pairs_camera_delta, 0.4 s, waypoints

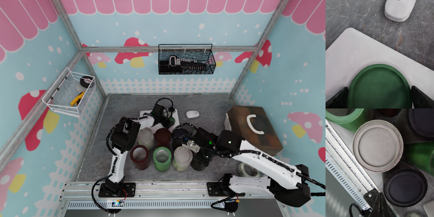R 172 241 666, -20 50 84, 54 -66 52, 0. L 51 89 1016, 57 13 81, 59 63 -51, 88. Camera 878, 0 -63 -78

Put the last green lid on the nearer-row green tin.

R: position x=+9 y=-43 z=+36 rotation rx=-2.2 ry=+9.4 rz=+7.7 | L: position x=+3 y=-39 z=-46 rotation rx=-0.3 ry=-0.1 rz=+0.1 grip=-3
